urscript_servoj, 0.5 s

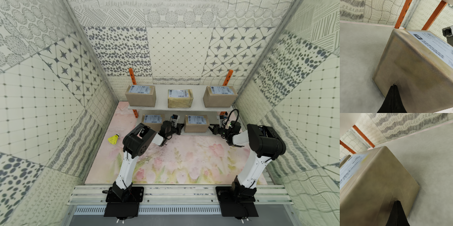R joints -10 116 41 50 -56 13, 426 -242 65, 64 72 -26, 52 -65 -55, 0. L joints -33 129 59 56 20 -21, 430 -47 65, 57 -79 -23, -67 -60 44, 0. Camera -36 57 783, 63 0 -77, 0 -100 0
servoj([-0.1759, 2.0238, 0.7138, 0.8705, -0.9803, 0.2236]) # right
rq_move(255) # right
servoj([-0.5806, 2.2461, 1.0382, 0.9755, 0.3492, -0.3615]) # left
rq_move(255) # left

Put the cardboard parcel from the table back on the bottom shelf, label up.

servoj([-0.2175, 2.0322, 0.7332, 0.8296, -1.0196, 0.1866]) # right
servoj([-0.5507, 2.2545, 1.0115, 1.0161, 0.3814, -0.3415]) # left
